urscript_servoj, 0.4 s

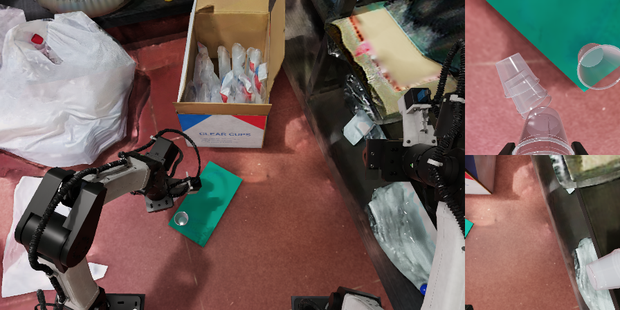R joints -13 76 99 -83 -6 -12, 272 -324 466, 50 -1 -87, 1 -100 1, 94. L joints -23 112 57 -34 -1 53, 286 163 105, 1 1 -100, -97 -25 -1, 37. Camera 17 -36 1055, 39 1 -92, 1 -100 0
servoj([-0.2271, 1.3234, 1.7193, -1.4568, -0.1032, -0.2148]) # right
rq_move(0) # right
servoj([-0.3943, 1.9584, 0.9901, -0.5985, -0.0104, 0.9219]) # left
rq_move(155) # left

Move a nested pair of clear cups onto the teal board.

servoj([-0.5244, 2.1205, 1.2258, -0.6882, -0.0078, 1.1444]) # left
rq_move(163) # left
